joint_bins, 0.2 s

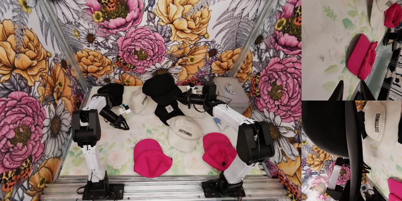R joints 10 97 69 5 -56 77, 423 -87 243, 36 90 -22, -19 -16 -97, 5. L joints 3 119 90 -88 43 46, 308 205 100, -30 -70 -65, -40 -53 75, 28. Camera -133 58 866, 65 0 -76, -2 -100 -1

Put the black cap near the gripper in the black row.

128 128 128 128 128 128 0 127 109 110 149 130 139 76
